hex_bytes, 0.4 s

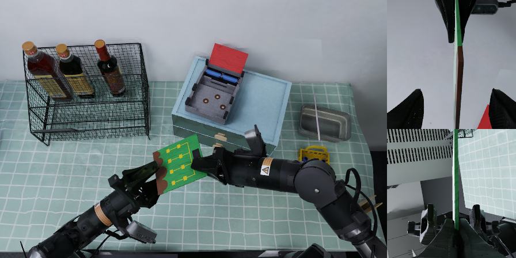R 19 566 187, -87 44 24, 42 90 -14, 2. L -65 604 179, 79 -30 53, 43 89 -14, 47. Camera 937, 1 90 43, 100 -1 0

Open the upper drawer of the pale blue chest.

800800800800800800FFF78881565F79778C74F32A
